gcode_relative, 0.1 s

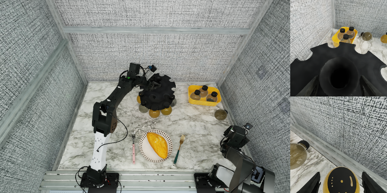R 237 -501 100, 55 -73 -42, -80 -60 -1, 67. L 515 -11 250, 29 -88 -39, -95 -32 3, 67. Camera -126 66 888, 63 0 -77, 0 -100 0

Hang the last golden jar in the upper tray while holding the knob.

T1 G91 G1 X0.0 Y0.0 Z0.0 A0.0 B0.0 C0.0 S67.8
T2 G91 G1 X-0.3 Y0.1 Z0.0 A0.0 B0.0 C0.0 S67.6
